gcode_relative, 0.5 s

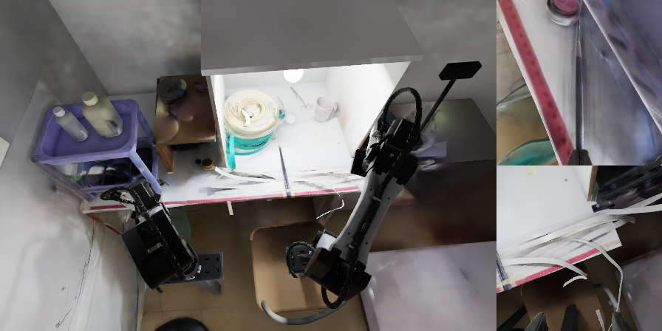R 193 -325 252, 46 -17 -87, -35 -94 0, 48. L 233 391 24, 47 54 -70, 87 -41 27, 3. Camera -159 17 938, 49 -2 -87, -7 -100 -2

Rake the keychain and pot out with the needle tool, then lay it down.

T1 G91 G1 X0.0 Y0.0 Z0.0 A0.0 B0.0 C0.0 S48.6
T2 G91 G1 X3.6 Y-2.5 Z1.4 A-1.0 B-1.1 C2.0 S0.0
